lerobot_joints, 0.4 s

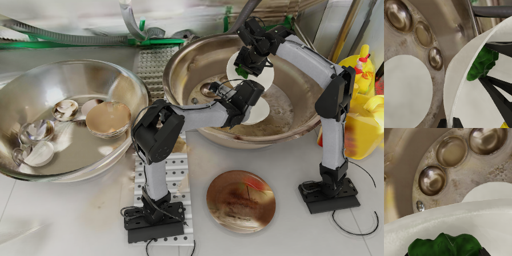R joints 34 112 122 -68 17 62, 420 -85 266, 57 4 -82, -45 -82 -35, 53. L joints -62 93 68 -3 -40 -90, 314 -46 241, 88 -30 -36, 22 -43 88, 7. Camera -436 254 944, 65 -11 -75, -16 -99 0
{"right_j1.pos": 33.7, "right_j2.pos": 111.8, "right_j3.pos": 121.8, "right_j4.pos": -68.1, "right_j5.pos": 17.3, "right_j6.pos": 62.5, "right_grip.pos": 57, "left_j1.pos": -62.4, "left_j2.pos": 92.7, "left_j3.pos": 67.7, "left_j4.pos": -3.2, "left_j5.pos": -39.7, "left_j6.pos": -90.3, "left_grip.pos": 8}

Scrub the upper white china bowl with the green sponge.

{"right_j1.pos": 30.1, "right_j2.pos": 103.8, "right_j3.pos": 108.1, "right_j4.pos": -71.0, "right_j5.pos": 21.0, "right_j6.pos": 61.4, "right_grip.pos": 54, "left_j1.pos": -62.8, "left_j2.pos": 92.2, "left_j3.pos": 67.3, "left_j4.pos": -5.7, "left_j5.pos": -41.7, "left_j6.pos": -89.6, "left_grip.pos": 0}
